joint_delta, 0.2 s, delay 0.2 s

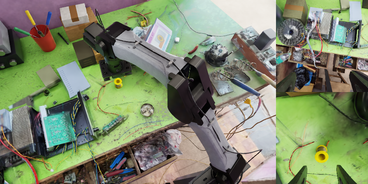R joints 14 136 126 -73 5 31, 482 -128 76, 15 -6 -99, -31 -95 1, 53. L joints 12 76 99 -83 6 12, 277 271 314, 51 0 -86, -2 -100 -1, 92. Camera 120 22 701, 37 -25 -89, -56 -83 0

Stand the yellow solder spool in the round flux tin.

R500507414588500500501
